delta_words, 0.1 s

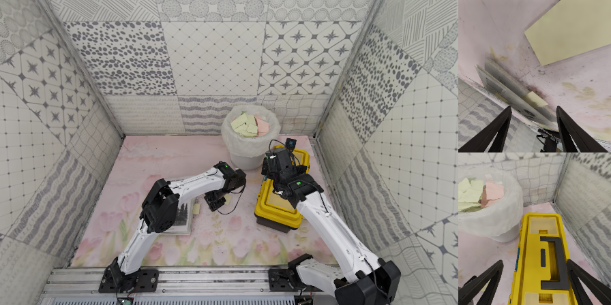R 201 614 441, 26 58 77, 95 -2 -31, 93. L -100 821 405, -44 89 14, 54 39 -75, 68. Camera 887, 0 77 63, 100 0 0

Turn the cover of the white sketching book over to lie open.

R right 0 tipaway 0 open 1 L left 22 up 16 near 4 tipaway 13 ccw 9 tipleft 7 close 2
